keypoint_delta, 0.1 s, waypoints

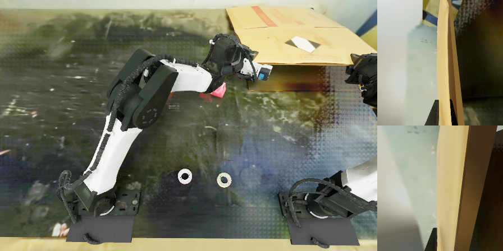R 583 430 508, 10 21 97, -3 98 -20, 10. L 232 422 516, 80 15 58, -3 97 -22, 11. Camera 567, -1 88 48, 100 1 0

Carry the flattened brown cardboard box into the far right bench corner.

R508506510498514497499494501 L508519509499488505498509500
